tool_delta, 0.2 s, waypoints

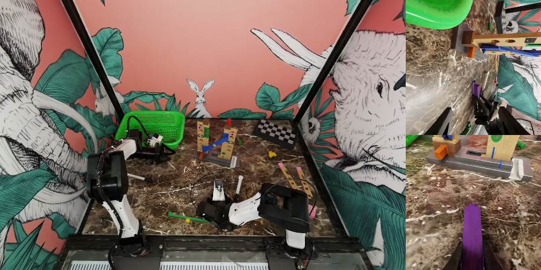R 76 854 352, -1 51 86, 100 -1 1, 22. L -152 751 494, 86 47 19, 47 -88 3, 55. Camera 879, 1 77 64, 100 -1 0

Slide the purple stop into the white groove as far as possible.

R509500496500500500478 L500500500500500500501
